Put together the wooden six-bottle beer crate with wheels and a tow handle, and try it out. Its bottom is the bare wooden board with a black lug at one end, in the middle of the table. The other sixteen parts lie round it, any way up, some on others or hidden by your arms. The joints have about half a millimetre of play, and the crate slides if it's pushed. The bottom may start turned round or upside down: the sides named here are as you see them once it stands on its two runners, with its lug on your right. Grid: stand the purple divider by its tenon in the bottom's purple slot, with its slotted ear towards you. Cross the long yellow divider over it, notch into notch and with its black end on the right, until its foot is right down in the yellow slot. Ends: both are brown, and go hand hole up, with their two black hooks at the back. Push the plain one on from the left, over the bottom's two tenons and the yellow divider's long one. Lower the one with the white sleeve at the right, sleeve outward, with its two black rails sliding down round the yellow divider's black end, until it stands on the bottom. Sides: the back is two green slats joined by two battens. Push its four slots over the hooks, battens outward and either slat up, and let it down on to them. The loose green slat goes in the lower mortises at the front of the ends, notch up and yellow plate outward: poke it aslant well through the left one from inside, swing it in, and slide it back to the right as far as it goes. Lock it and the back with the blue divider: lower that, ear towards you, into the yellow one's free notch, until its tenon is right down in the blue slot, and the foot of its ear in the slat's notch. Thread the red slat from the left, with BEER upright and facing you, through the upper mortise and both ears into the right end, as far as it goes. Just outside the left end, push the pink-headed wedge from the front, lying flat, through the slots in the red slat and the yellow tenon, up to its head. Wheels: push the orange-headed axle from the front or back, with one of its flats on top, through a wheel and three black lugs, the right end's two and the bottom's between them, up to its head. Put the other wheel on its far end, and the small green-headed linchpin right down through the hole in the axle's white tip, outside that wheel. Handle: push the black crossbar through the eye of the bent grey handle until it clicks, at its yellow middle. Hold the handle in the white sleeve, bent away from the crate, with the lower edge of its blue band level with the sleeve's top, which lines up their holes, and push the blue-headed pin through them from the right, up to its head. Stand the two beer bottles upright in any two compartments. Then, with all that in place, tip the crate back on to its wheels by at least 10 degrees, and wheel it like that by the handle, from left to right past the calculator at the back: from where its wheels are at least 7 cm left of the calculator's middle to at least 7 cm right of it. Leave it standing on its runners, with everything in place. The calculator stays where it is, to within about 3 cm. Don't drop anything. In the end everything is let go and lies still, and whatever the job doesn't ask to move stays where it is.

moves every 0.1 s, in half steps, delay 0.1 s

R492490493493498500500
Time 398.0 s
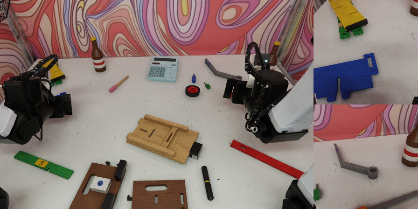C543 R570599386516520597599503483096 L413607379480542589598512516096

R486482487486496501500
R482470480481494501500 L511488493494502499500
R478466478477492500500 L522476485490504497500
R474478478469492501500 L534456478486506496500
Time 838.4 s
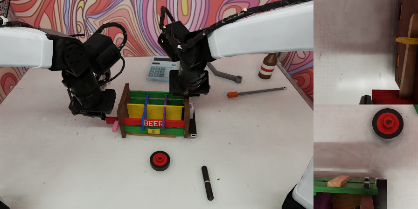C543 R521600372503587549600500494010 L461603352503597526599500489000

L505516503
L504514505
L503514506
L503514506
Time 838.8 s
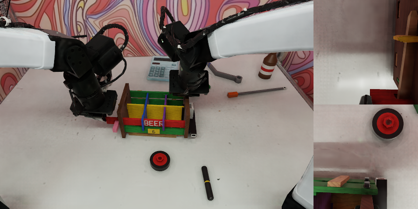C543 R521600372503587549600500494010 L461604352503597526599500489000

L502516504
L502514504
L501508503
L501504503
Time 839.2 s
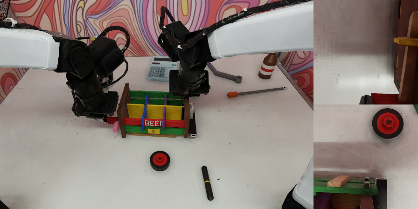C543 R521600372503587549600500494010 L462605352502597525599501489000

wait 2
L502498501
L503494499498500499500
L505494499
L505494499
L505494499
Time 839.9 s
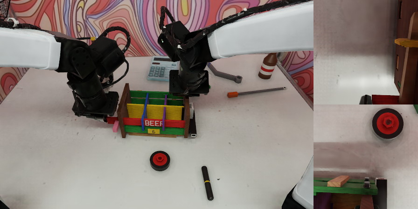C543 R521600372503587549600500494010 L462605352501597524599501489000

L505494499
L505494499
L505494499
L505496499
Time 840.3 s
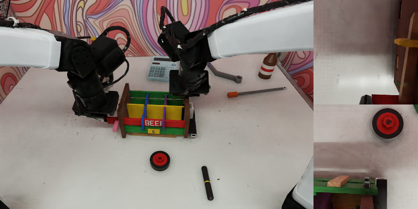C543 R521600372503587549600500494010 L462605352501597524599501490000

L505498499
hold
hold
R500500500500500500540 L490498501
R500500500500500500540 L479498504502500501500
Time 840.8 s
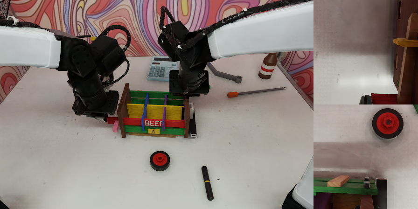C543 R521600372503587548600500494016 L462604352501597524599501490000

R499498502502500501534 L474488505
R499496506503502502508 L473476503
R498496508 L477462496
R498496508 L481446489503502499500
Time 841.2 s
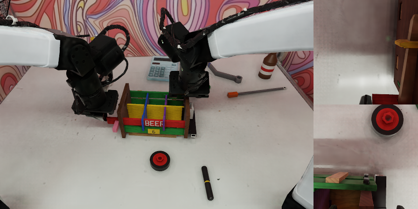C543 R521601371503588547600500494055 L461604353502597524599501490000

R496480495504500500500 L491448467
R495464485 L497458445
R496464484 L493476448
R498456480 L491484451499498506500
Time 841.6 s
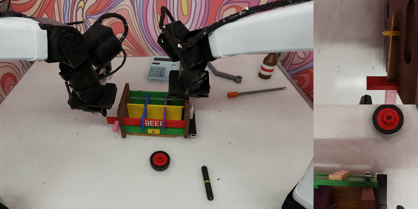C543 R520599370502588548600501494055 L463597349505597526599498487000

R503458479 L485490459498494508500
R506460478 L483490458498494508500
R507466481 L482490464500494507500
R507470483 L478490471502494508500
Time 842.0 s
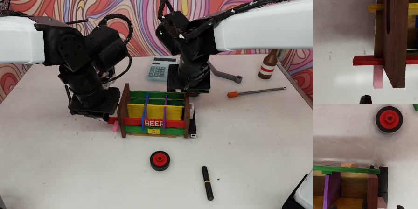C543 R519593367500587548600503495055 L466595343506597524599498486000

R506476485499502495500 L475494476502494508500
R508478486499502495500 L474496478502494508500
R507478488 L473498479502494508500
R507478488 L473498479502494508500
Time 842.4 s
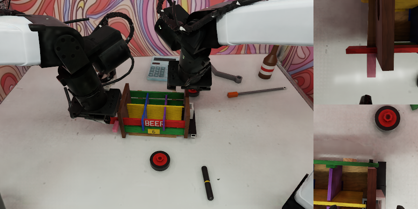C543 R519589365501588548600502494055 L468594340506597525599497487000

R505478487 L474500478501494510500
R505480491 L472500481501496510500
R506486494 L470502487501496510500
R506490497503502495500 L469502494502496508500
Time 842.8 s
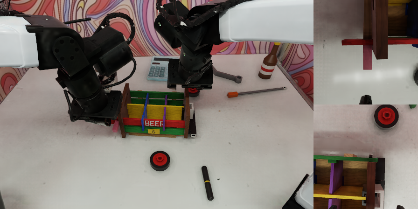C543 R519587364501588547600502494055 L468593338506597524599497487000

R505492499503500495500 L468502495502496508500
R504492500 L468502495502496508500
R504492500 L468502495502496508500
R504492500 L474502497500496507500
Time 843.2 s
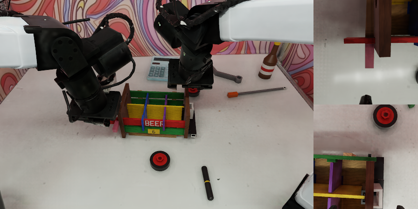C543 R519587363502588547600501494055 L467593337505597525599498487000

R502494501 L482502499501498505500
R502496501 L490502501
L495502501
hold
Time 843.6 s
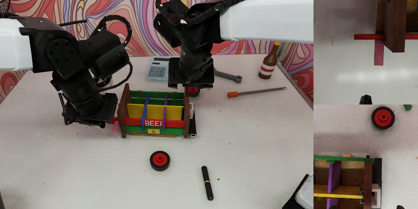C543 R520586363503588548600500494055 L465593336502597525599501488000

hold
hold
R502494480493498500484
R503488463487498499484
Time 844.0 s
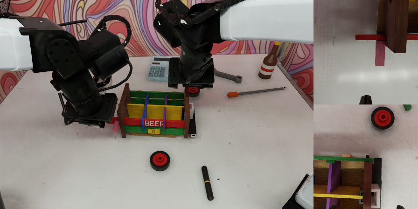C543 R520586363503588548600500494052 L465593337502597526599501488000

R509486433478496501492
R513490415471496502500
R516500410467496501500
R517512403464498502500
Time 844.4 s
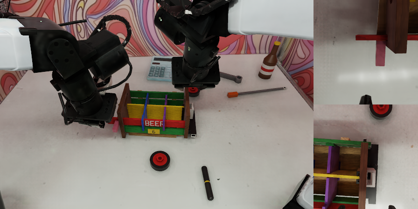C543 R521582355503590542600499497040 L465593337502597526599501488000

R517520399461498503500
R517524394460498502500
R522538390458498501500
R523548389454498499500
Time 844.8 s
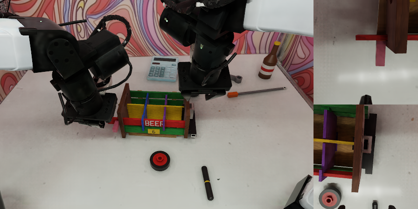C543 R523581343500595531600500499040 L465593337502597526599501488000

R523552393457500498500
R517540420466502499500
R512538431469502501500
R511538437472502500500
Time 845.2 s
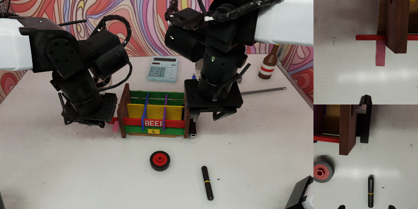C543 R526585331499598517600500501040 L465593337502597526599501488000

R511540437473500498500
R511538442473500498500
R509532449478502499500
R509526461480502498500
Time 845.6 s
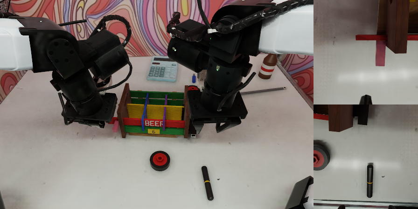C543 R527589325499599510600501502040 L465593337502597526599501488000

R508524463482502499500
R508526466482502499500
R509528464482502499500
R508528463483502497500
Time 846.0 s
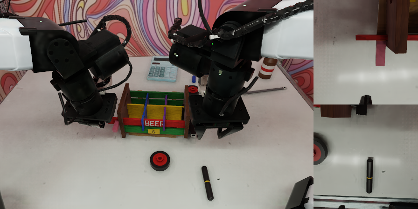C543 R528590322499600507600501502040 L465593337502597526599501488000

R507528465483502497500
R506526469485502498500
R505522475485504498500
R503518479487504499500
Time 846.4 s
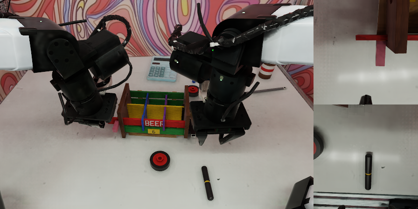C543 R528592320499600504600501502040 L465593337502597526599501488000

R504516481489502498500
R504516481489502498500
R504516481489502498500
R503514483491502499500
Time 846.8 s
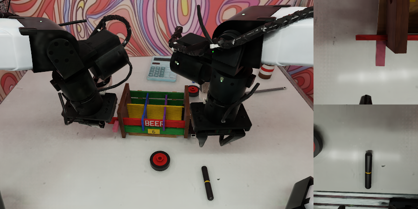C543 R528592319499600502600501502040 L465593337502597526599501488000

R502508489494502499500
R501506494
hold
hold
